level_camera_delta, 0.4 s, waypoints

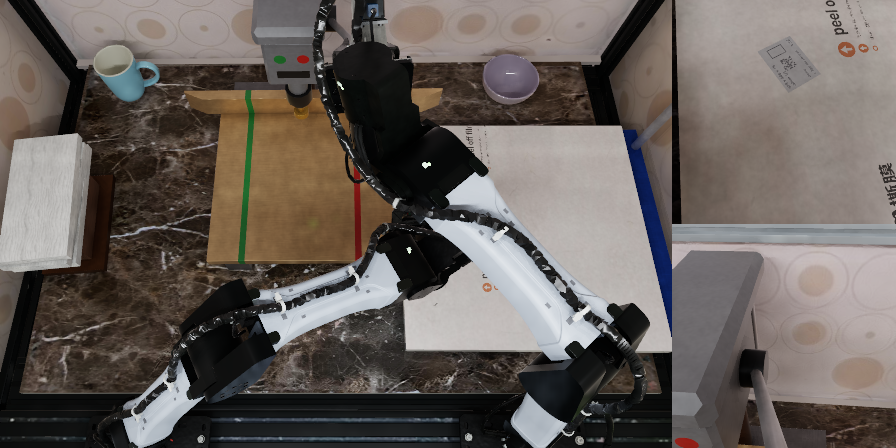R 24 529 466, -9 27 96, 100 0 9, 32. L 160 812 352, 23 65 72, 97 -14 -18, 91. Camera 942, -1 92 39, 100 1 0

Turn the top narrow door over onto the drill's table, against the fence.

R500500500500500500468 L341430499493488509501
